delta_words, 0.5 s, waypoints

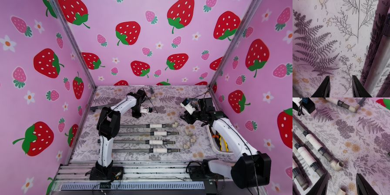R 239 719 443, -49 72 49, 71 1 70, 48. L -87 837 517, -3 100 9, 4 9 -100, 36. Camera 894, -1 77 64, 100 2 0

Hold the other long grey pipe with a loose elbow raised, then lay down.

R right 0 tipaway 0 close 1 L right 34 down 8 near 59 tipnear 4 cw 2 tipright 1 close 1
